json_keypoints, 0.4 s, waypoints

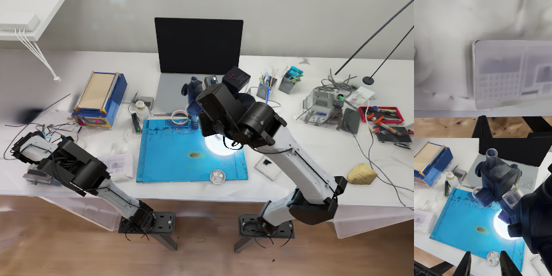R 235 2 391, 66 30 -68, 36 -93 -6, 34. L 173 508 94, 16 -16 -97, 19 -96 19, 0. Camera -171 4 928, 52 1 -85, 3 -100 1
{"right": {"points": [154.9, -34.4, 473.2, 224.9, 26.9, 392.7, 244.3, -23.3, 389.5]}, "left": {"points": [154.1, 527.1, 211.1, 175.2, 498.4, 96.1, 171.5, 517.7, 92.4]}}

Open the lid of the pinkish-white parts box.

{"right": {"points": [173.3, 55.3, 397.9, 231.6, 125.9, 318.3, 245.2, 94.5, 308.4]}, "left": {"points": [146.6, 545.1, 198.5, 167.5, 515.4, 83.7, 164.2, 534.7, 79.8]}}
